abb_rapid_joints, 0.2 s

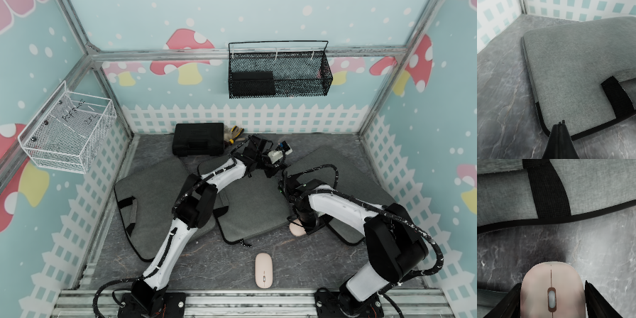R joints 31 93 59 -59 20 100, 251 -221 57, 12 -32 -94, -93 -37 1, 57. L joints -36 147 123 -13 34 22, 487 -152 78, 22 -83 -51, -96 -26 2, 0. Camera -124 36 886, 63 0 -78, 0 -100 0
T_ROB_R: MoveAbsJ [31.3,93.5,59.0,-59.1,19.7,99.7], vmax, fine, tool0;
T_ROB_R: g_MoveTo 57.3;
T_ROB_L: MoveAbsJ [-35.9,147.4,123.4,-13.3,33.8,22.2], vmax, fine, tool0;
T_ROB_L: g_MoveTo 0.0;

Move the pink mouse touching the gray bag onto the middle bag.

T_ROB_R: MoveAbsJ [31.8,93.1,58.7,-58.8,19.6,99.3], vmax, fine, tool0;
T_ROB_R: g_MoveTo 52.1;
